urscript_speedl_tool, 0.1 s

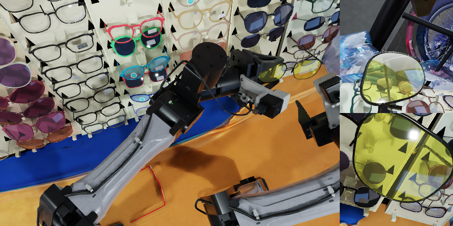R 308 453 206, -9 43 90, 83 -47 31, 77. L 217 435 255, 96 9 27, 6 86 -51, 45. Camera 801, 0 94 35, 100 0 0

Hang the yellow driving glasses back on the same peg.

speedl(in_tool([0.000, 0.000, 0.000, 0.00, 0.00, 0.00]), a=5) # right
rq_move(39) # right
speedl(in_tool([0.004, 0.036, 0.016, -0.04, 0.00, 0.00]), a=5) # left
rq_move(148) # left
